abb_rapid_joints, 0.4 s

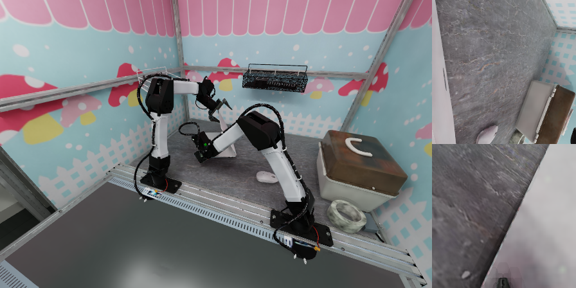R joints 71 129 81 6 28 -2, 258 200 25, 65 46 -60, 73 -59 34, 0. L joints -9 104 93 -44 40 -51, 431 124 212, 33 -70 -63, 32 -54 77, 100. Camera -395 -131 554, 79 30 -54, 36 -93 0
T_ROB_R: MoveAbsJ [71.0,128.9,81.3,5.6,27.9,-2.2], vmax, fine, tool0;
T_ROB_R: g_MoveTo 0.0;
T_ROB_L: MoveAbsJ [-9.5,103.6,93.0,-43.6,39.5,-51.2], vmax, fine, tool0;
T_ROB_L: g_MoveTo 99.8;

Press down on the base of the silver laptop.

T_ROB_R: MoveAbsJ [71.0,129.6,80.6,4.3,27.4,-1.8], vmax, fine, tool0;
T_ROB_L: MoveAbsJ [-18.5,112.4,103.2,-35.9,31.8,-62.5], vmax, fine, tool0;
